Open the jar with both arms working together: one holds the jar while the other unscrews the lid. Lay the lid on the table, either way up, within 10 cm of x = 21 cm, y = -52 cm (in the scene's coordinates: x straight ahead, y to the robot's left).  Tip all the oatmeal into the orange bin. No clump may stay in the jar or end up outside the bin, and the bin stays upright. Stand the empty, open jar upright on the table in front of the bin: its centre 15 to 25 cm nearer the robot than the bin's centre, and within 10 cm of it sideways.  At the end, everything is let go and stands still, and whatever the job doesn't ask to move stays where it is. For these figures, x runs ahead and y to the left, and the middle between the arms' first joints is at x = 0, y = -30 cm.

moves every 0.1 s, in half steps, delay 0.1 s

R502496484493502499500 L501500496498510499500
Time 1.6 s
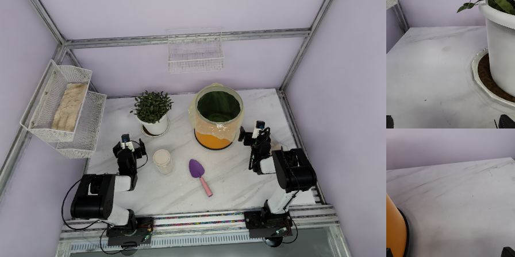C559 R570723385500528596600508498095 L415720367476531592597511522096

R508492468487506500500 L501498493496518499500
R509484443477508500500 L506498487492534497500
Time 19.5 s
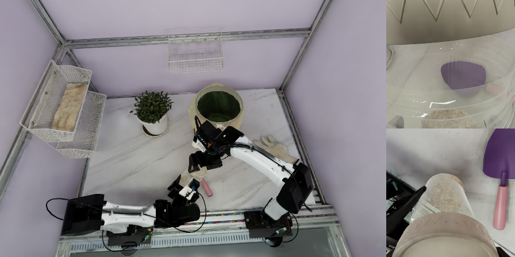C559 R500698320452585479580552528079 L488716315524543587581540458077

R502484507
R502484507
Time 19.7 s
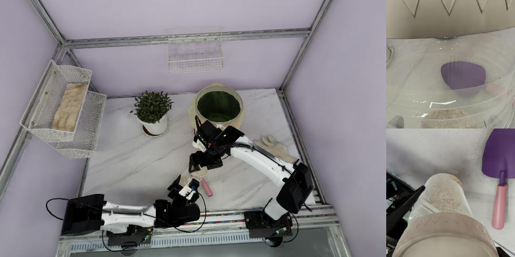C559 R500698320452585479580552528079 L488716315524543587582539458077

R499484507503498505490
R499484507503498505490
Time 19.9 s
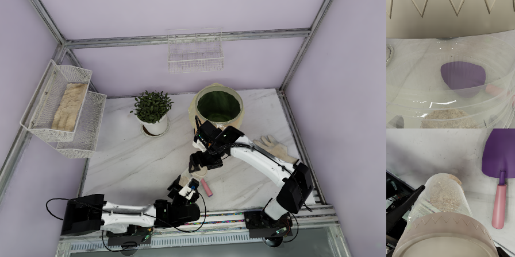C559 R500698320452585479580552529079 L488716315524543587583538458077

R501484506
R500488503
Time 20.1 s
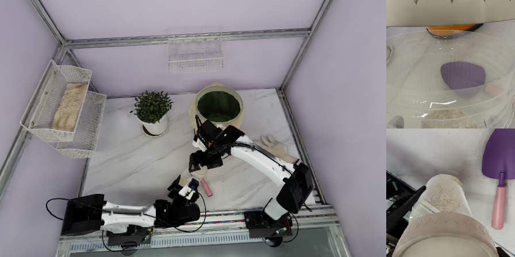C559 R500697320452585480580552529079 L488716315524543587583538458077

R500492500
R500494497
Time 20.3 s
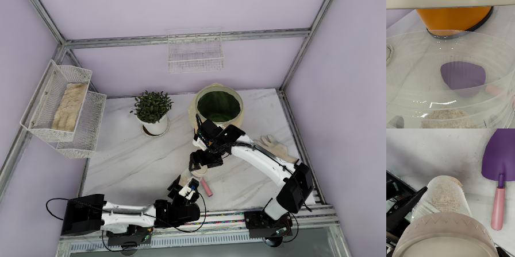C559 R500697321451585480580553530079 L488716315524543587583538458077

R500496497
R500496497
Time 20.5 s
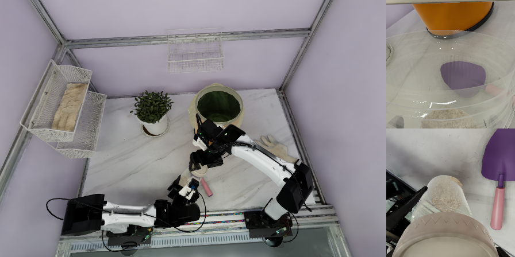C559 R500697321451585480580553530079 L488716315524543587583538458077

R498496499
hold
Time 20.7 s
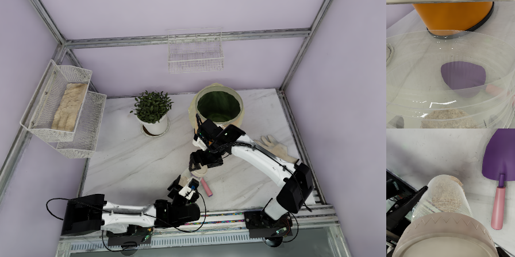C559 R500697321451585480579553530079 L488716315524543587583538459077

hold
R514496498501502498490
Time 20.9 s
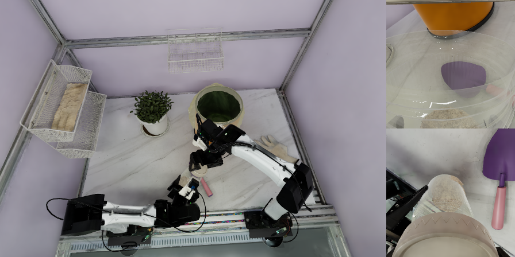C559 R500697321451585479579553530079 L488716315524543587583538459077

R527496498501502496490
R551496497503506490490 L490484500
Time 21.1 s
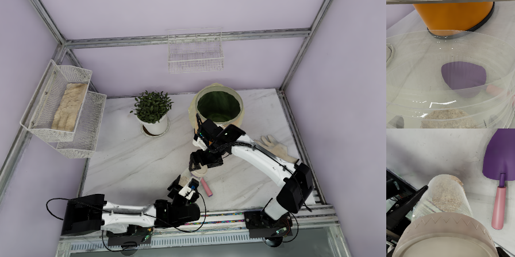C559 R500697321451585479579553530079 L488716315524543587583538459077

R572498493504506485490 L478470498
R587504490505508481490 L466444501
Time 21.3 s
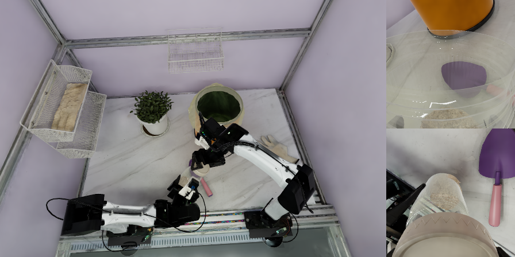C559 R503695321451585481580553529079 L488716315523543587583538459077

R597514490503510477490 L456424504
R581518490503508477490 L462432506
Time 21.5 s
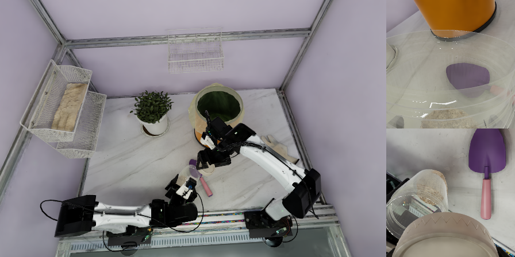C559 R509694321452586483582551527079 L486711315524542587583537459077

R576522491501506476490 L468430515498502506490
R573522491503506477490 L473434522497504510490
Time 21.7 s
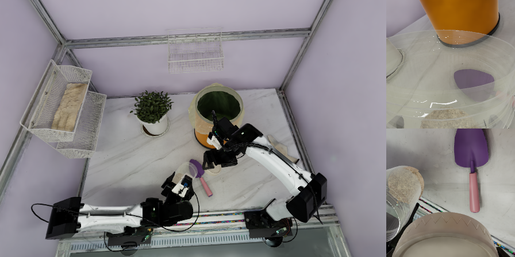C559 R515694321455588485584547525079 L483705316525541588585535460077

R577522492501506476490 L479426524497506510490
R583520491501508476490 L491420528497508508490
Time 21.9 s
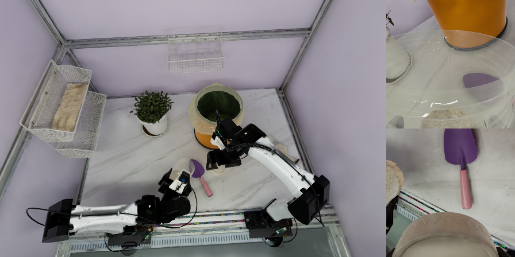C559 R519695321458590487587544524079 L480699318523540589585536462077

R583520491501506476490 L501422531495510506490
R583522489501506476490 L508426535495510506490
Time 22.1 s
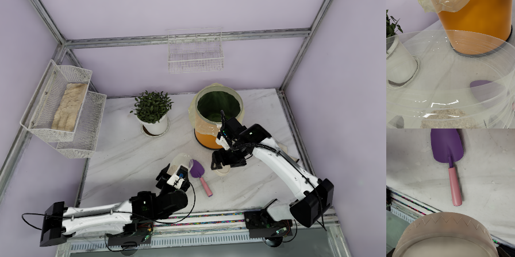C559 R524695321461591489589541522079 L479692321522540589585537463077

R583524489501506476490 L517428536497512510490
R581524487501506476490 L525430540497514513490
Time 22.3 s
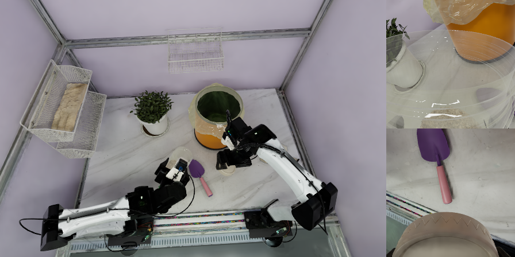C559 R530695321464593490591537520079 L479686325521540589585537464077

R581524490501506476490 L531434542498516516490
R579528491500506474490 L534436547501516521490
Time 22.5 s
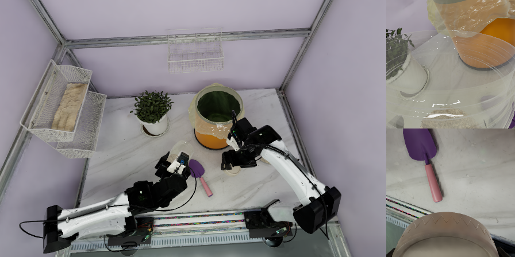C559 R535696321467594492592533518079 L480680329520540589584540464077

R580532492500506474490 L539436548503518525490
R579534491500506474490 L539438551505520527490
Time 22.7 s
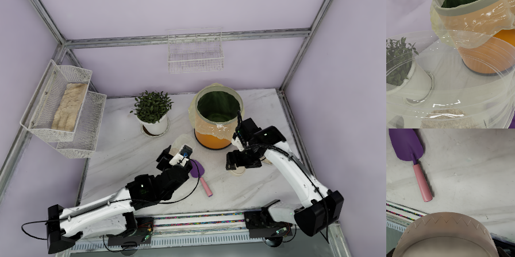C559 R540697321471595494594530516079 L482675334519541589582544463077

R577540492500506474490 L541440555507520531490
R572542493501506473490 L540442559508520532490
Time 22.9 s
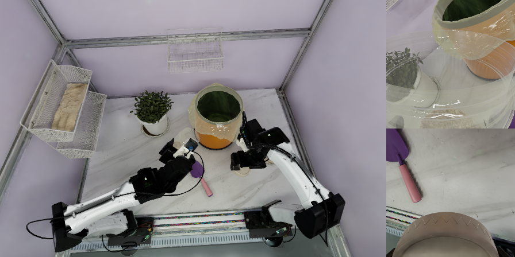C559 R546699321475597495596526514079 L485671338517541590578550462077

R569546496501506473490 L543444559507520533490
R559554503501506476490 L545448563508520535490
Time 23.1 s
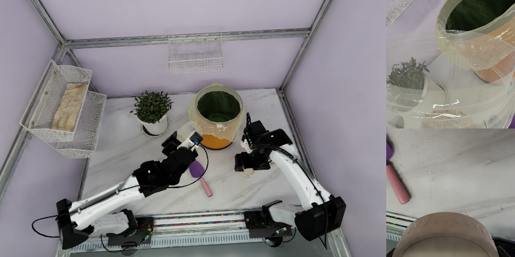C559 R550702321479598495597521511079 L487667344516540590573557462077

R552560508503506477490 L543450565508520535490
R545564510504504478490 L544454567508520535490
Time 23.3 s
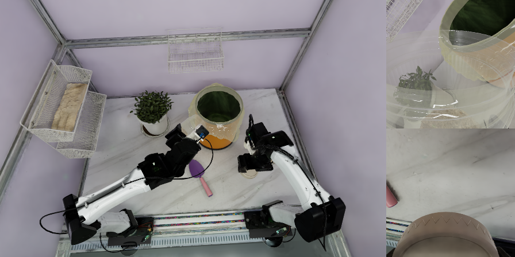C559 R554705321484599495598517509079 L490663349514540591566564462077

R534568514506504479490 L544456570508520535490
R526568518505504481490 L546458571508520535490
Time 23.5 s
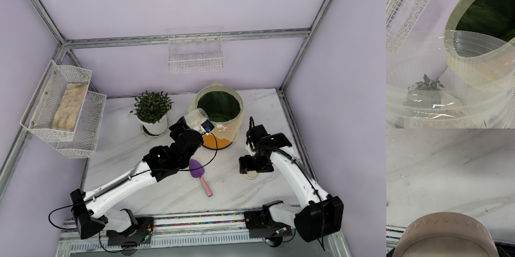C559 R557710321487599495599513508079 L493661355512539591559571462077

R521566519506506482490 L542460566507518533490
R518568519505506484490 L542464569508520539490
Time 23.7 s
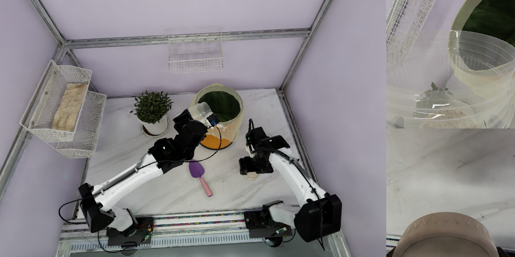C559 R558714322490599497599511508079 L496658362511538592552577462077

R516574518502508484490 L544466570509520543490
R514558514501508486490 L532474550507518533490
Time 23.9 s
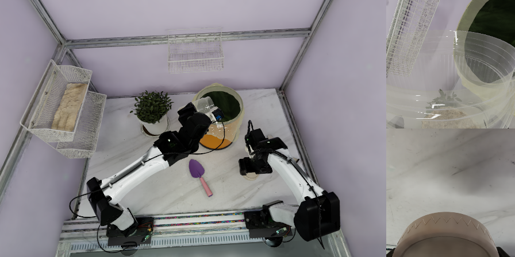C559 R559719323492600498599508508079 L499656368509537592543582463077

R513554513501506488490 L531480545506518538490
R513552510501506488490 L528478545508518542490
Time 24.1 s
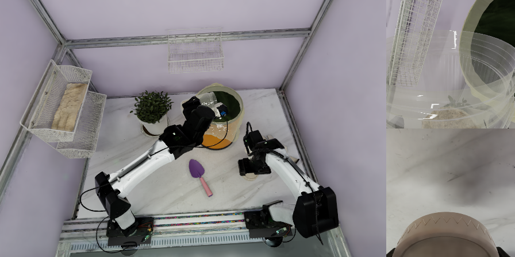C559 R559723324493600498600507507079 L501655372508536593534587463077

R512556504500506487490 L532474550510516546490
R512556501500506487490 L526478551510514551490
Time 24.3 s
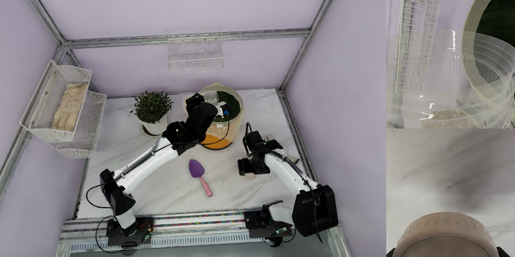C559 R559726325494600499600506506079 L504654376508535593524590464077

R512550501500506490490 L521484544508514555490
R510544500500504490490 L518484539507514556490
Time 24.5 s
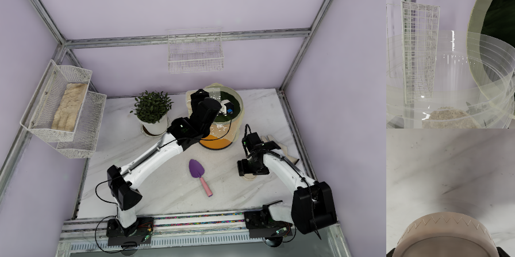C559 R560729325495600499600505505079 L506653380506534594511593466077

R510540500500504490490 L511482534507512556490
R510538497499504489490 L509484530507512556490
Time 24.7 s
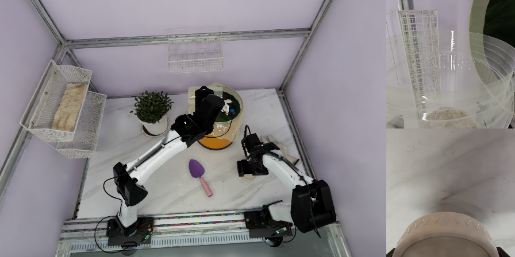C559 R560731326495600500600505505079 L507652383503533594497594467077

R509534495497504490490 L506488525507510556490
R511532493497504490490 L507490523506510558490
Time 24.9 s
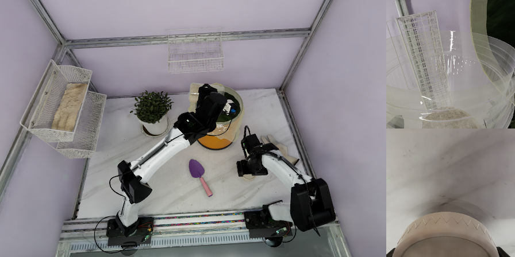C559 R560733326496600501600504504079 L508652385501532595484594469077

R510530490497502490490 L506488522506510558490
R511530489495502491490 L508488522506510558490
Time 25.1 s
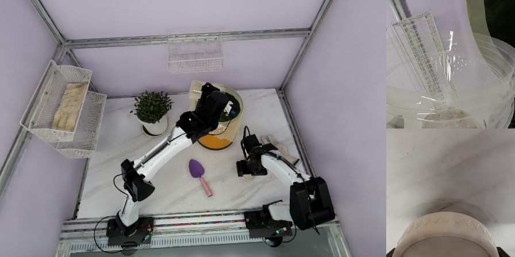C559 R560734327496600501600504504079 L509652387498530595470591470077

R511532489495502491490 L508488519503510558490
R510532487495502491490 L508488519503508558490
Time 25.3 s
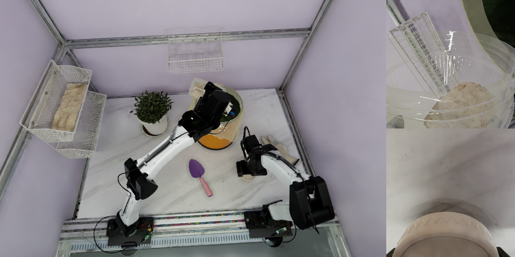C559 R560735327496600501600504504079 L509651389495528596454584472077

R510526487495502491490 L507490513501508541490
R510526487495502491490 L507494513501508541490
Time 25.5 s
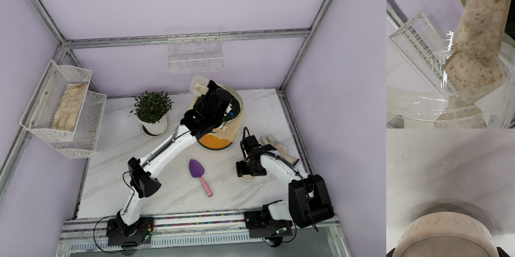C559 R560736327496600501600504504079 L509650390493527596446580473077

R510526487496502492490 L509494515498508544490
R511524486496502492490 L511494511498506534490
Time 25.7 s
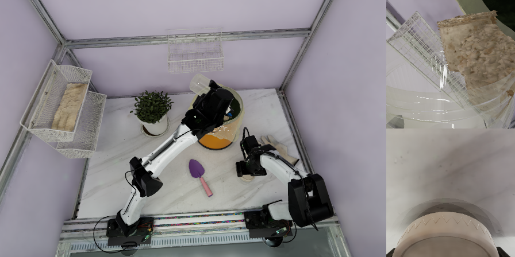C559 R560737327496600501600504504079 L509650391491526596438574474077

R512522484495502491490 L509500507497506523490
R511518486495502491490 L504508501496506515490
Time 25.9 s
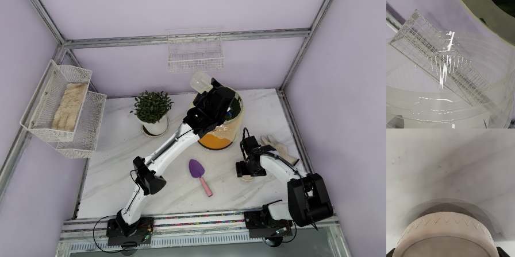C559 R560738327496600501600504504079 L510649392489524596433569475077

R511516486495502491490 L504506501497506508490
R511516486495502491490 L507504501498506503490
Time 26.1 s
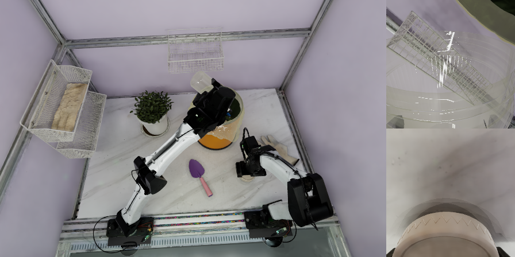C559 R560738327496600501600504504079 L510649392488525596430566474077

R511516486495502491490 L507500501
R510514487496502492490 L507500501
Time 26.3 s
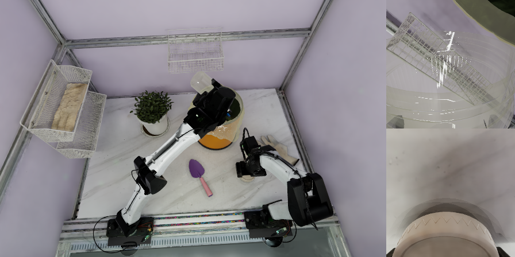C559 R560738327497600501600503504079 L510650392488525596429566474077

R507510491497502495490 L507500501
R504504495 L507500501
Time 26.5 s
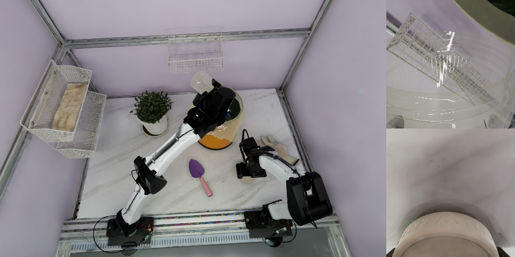C559 R561739325499600499600501504079 L510650392489525596429565474077

L506500499
hold
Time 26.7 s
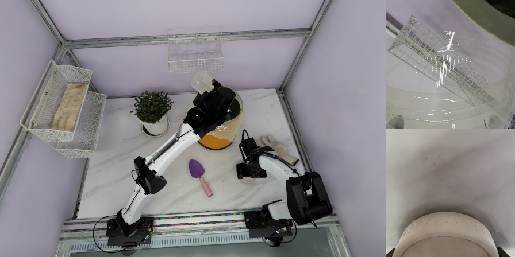C559 R561740325500600499600500503079 L510650392490526596428565475077

hold
hold
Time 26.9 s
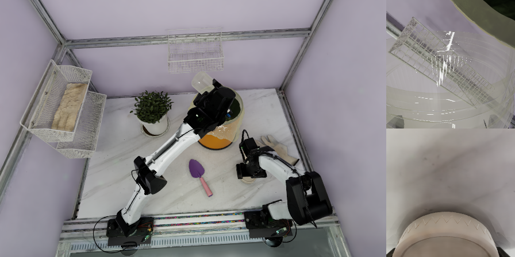C559 R561740325500600499600500503079 L511650392490526596428565475077

hold
hold
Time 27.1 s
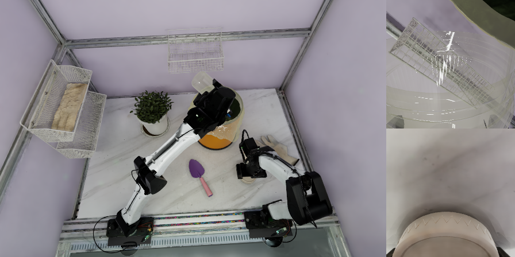C559 R561740325500600499600500503079 L511650392491526596428565475077

R498500499500500500518 L497498500505492468490
R500500500500500500518 L497498500508484438490
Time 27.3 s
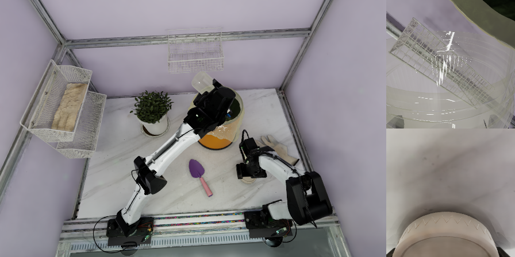C559 R561740325500600499600500503079 L511650392491526596429566475077

R500500500500500500516 L498498499512474397490
L497488498517466368490
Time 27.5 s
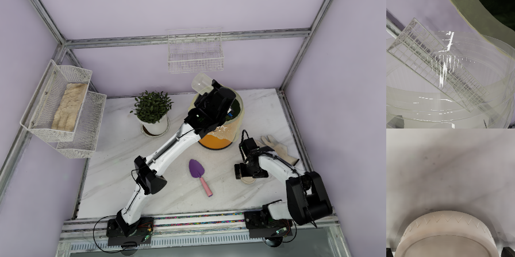C559 R561740325500600499600500503095 L511652392490527596439574473077

R500490500 L497484498519462352490
R502480501 L497484498520460348490
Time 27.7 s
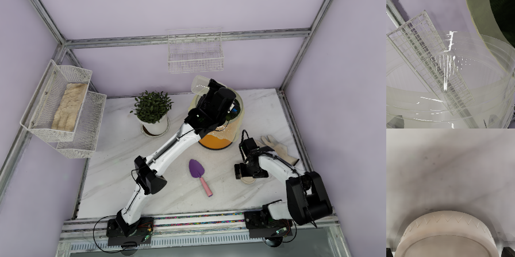C559 R561740325500600499600500503095 L511652392490527596465589472077

R508460499 L508482471518470374490
R514440501 L517480442514480401490
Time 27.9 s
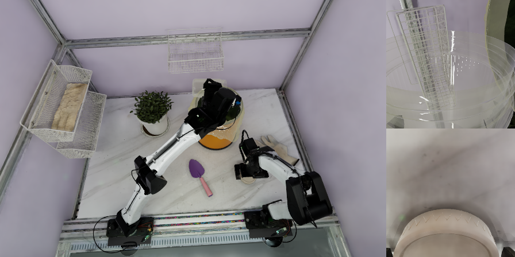C559 R561740324500600498600500503095 L511652392490526596499596473077

R516438505 L515478438512486433490
R526438503 L521458422514490440490
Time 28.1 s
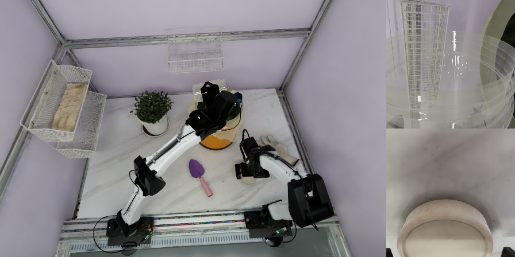C559 R562736325500600498600500503095 L513655389491528595518595474077

R536444493 L517448420517488440490
R536448493 L506454428516488447490
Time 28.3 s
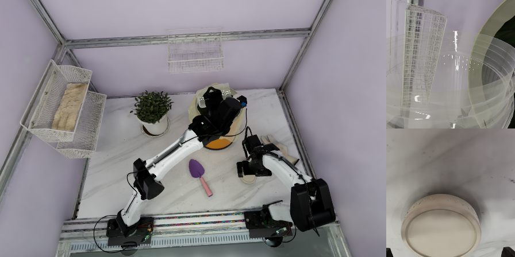C559 R563732325500600499600500502095 L517655383494528596529592475077

R541448494 L507462427515486446490
R545448492502494501500 L511470425515486446490
